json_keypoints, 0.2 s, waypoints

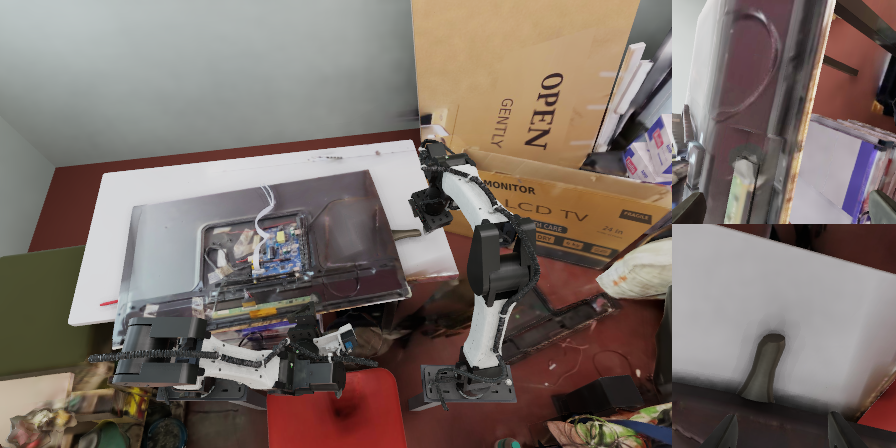R 384 -231 88, 1 8 -100, -92 -39 -4, 53. L 135 42 52, 82 -21 -53, -57 -32 -76, 94. Camera -107 -21 985, 48 2 -88, 1 -100 -2
{"right": {"points": [383.6, -240.9, 207.1, 417.7, -217.0, 88.9, 351.0, -245.4, 86.1]}, "left": {"points": [35.8, 66.8, 115.2, 102.1, 24.0, 8.4, 166.9, 60.2, 94.9]}}

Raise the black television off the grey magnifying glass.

{"right": {"points": [397.0, -229.2, 191.7, 430.0, -205.4, 73.3, 359.9, -221.1, 72.4]}, "left": {"points": [42.4, 43.0, 94.8, 127.3, 2.0, 1.2, 174.8, 33.4, 99.9]}}
